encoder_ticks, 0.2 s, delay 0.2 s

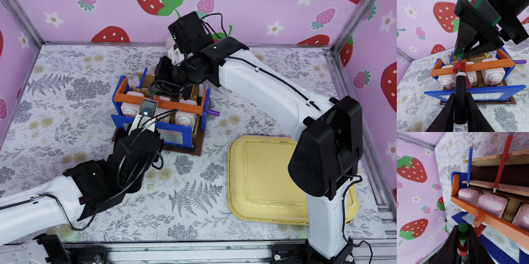R joints 37 123 112 -41 -26 56, 400 88 184, 19 69 -70, -9 -70 -71, 15. L joints -52 75 37 4 -43 -8, 304 109 165, 91 -5 -42, -17 -95 -26, 18. Camera 0 -3 696, 47 -3 -88, -2 -100 3
2469,3447,3323,1586,1754,2683,15,1459,2901,2466,2094,1555,1961,18

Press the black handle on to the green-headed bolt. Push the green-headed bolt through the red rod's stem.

2470,3439,3302,1604,1758,2688,0,1461,2898,2460,2097,1558,1964,0
